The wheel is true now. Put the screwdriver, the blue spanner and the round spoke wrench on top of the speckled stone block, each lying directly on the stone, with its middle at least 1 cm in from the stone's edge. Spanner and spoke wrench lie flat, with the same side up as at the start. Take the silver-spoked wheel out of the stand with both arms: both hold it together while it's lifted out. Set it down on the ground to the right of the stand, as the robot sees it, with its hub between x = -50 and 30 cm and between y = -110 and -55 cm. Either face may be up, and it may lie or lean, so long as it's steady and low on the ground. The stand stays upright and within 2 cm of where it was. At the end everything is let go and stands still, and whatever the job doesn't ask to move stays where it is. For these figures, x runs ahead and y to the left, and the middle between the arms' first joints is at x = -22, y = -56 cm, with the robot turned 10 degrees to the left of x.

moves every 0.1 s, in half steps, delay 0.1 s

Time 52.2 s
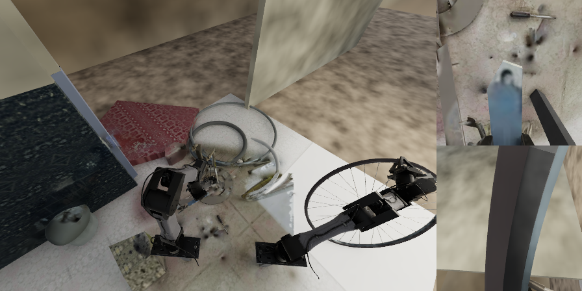C552 R718672365536488593502599512020 L474730339508599494558490419021

R468530541485478507490 L402470478500468504490
R466528541485478507490 L402476476500470504490
R466526537485478507490 L404482473500472504490
R466528537485478507490 L405486469502472504490
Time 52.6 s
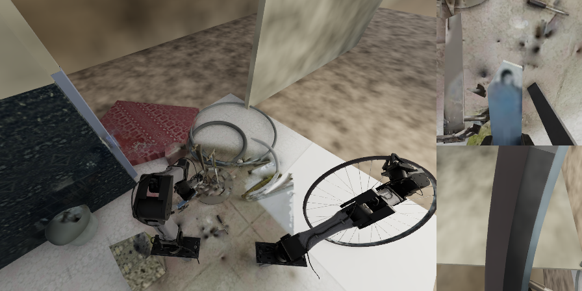C552 R714675371531492595501600508020 L460727337509599495572490432021

R464528537485478507490 L405490467501472506490
R462528535485476507490 L405494465501472506490
R460528534485476507490 L407498465501472506490
R461528532485476509490 L407500465503474508490
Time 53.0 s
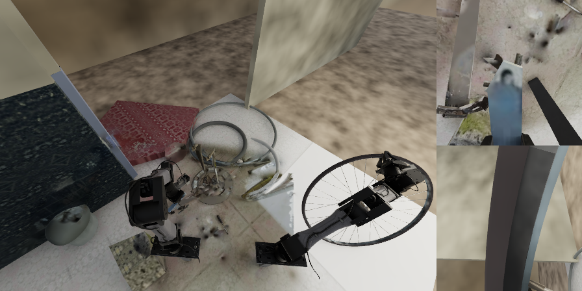C552 R711678377526495596501600505020 L446728333511599496584489446021

R459528532485476507490 L409506463503474510490
R459528530485476507490 L409510463505474511490
R459528528485478507490 L407514465507474513490
R459528526485478507490 L407520463507474513490
